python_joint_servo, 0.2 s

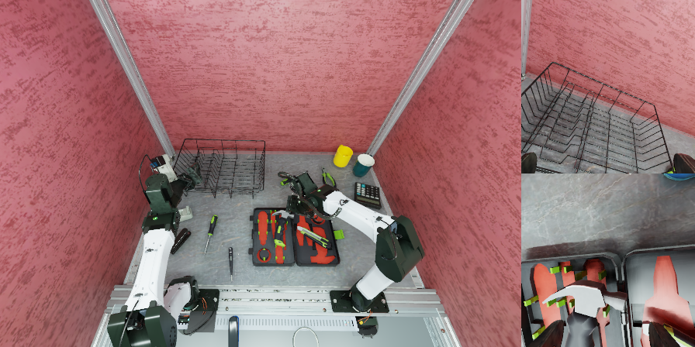R joints 34 95 71 -43 0 43, 323 -89 106, 31 21 -93, -12 -96 -26, 64. L joints 10 58 49 -2 12 -24, 368 330 312, 98 -4 -21, 5 -90 43, 99. Camera -113 58 898, 62 0 -78, 1 -100 1
right.servo_j([0.592, 1.665, 1.240, -0.743, 0.004, 0.753])
right.gripper.move(0.064)
left.servo_j([0.169, 1.010, 0.847, -0.036, 0.209, -0.424])
left.gripper.move(0.099)

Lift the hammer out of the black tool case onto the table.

right.servo_j([0.670, 1.823, 1.466, -1.022, -0.002, 0.871])
